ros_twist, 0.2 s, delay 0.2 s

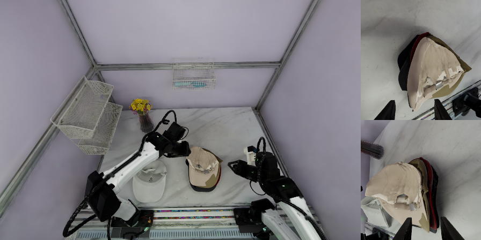R 196 -198 167, 57 49 -66, -6 -77 -63, 35. L 264 38 190, 24 -45 -86, -13 -89 43, 47. Camera -92 58 883, 64 0 -77, -1 -100 -1

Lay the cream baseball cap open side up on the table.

right_twist: {linear: {x: 0.000, y: 0.000, z: 0.000}, angular: {x: 0.00, y: 0.00, z: 0.00}}
right_gripper: {position: 0.035}
left_twist: {linear: {x: 0.000, y: 0.000, z: 0.002}, angular: {x: 0.00, y: 0.00, z: 0.00}}
left_gripper: {position: 0.048}
